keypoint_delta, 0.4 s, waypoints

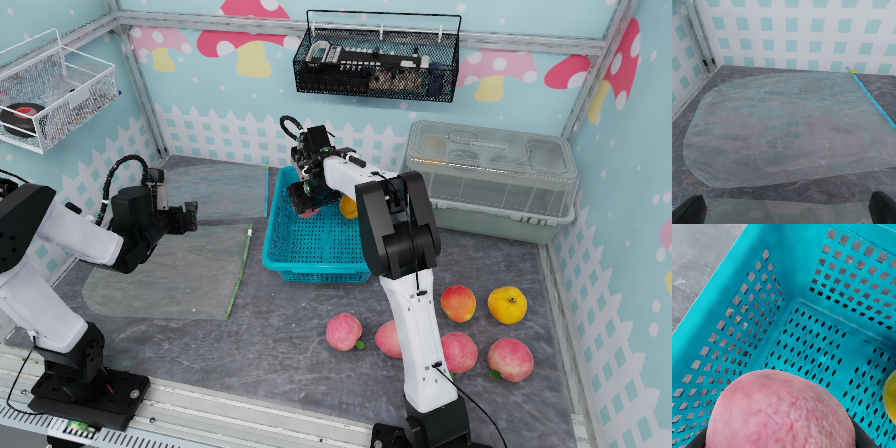R -67 633 746, -29 81 52, 88 1 48, 62. L -378 625 724, 4 31 95, 100 1 -4, 94. Camera 744, 0 69 73, 100 0 0

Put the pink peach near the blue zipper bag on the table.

R511439349471489454425488496 L500500500500500500500500500
